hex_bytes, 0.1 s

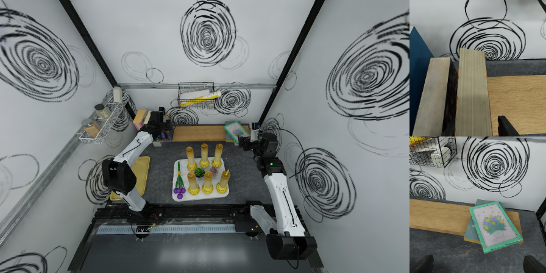R 236 539 447, -17 33 93, 98 0 18, 90. L -260 616 619, 0 56 83, 100 0 1, 37. Camera 885, 0 78 63, 100 0 0

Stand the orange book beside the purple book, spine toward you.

80080080080080080000B7E97FB79380080080096F
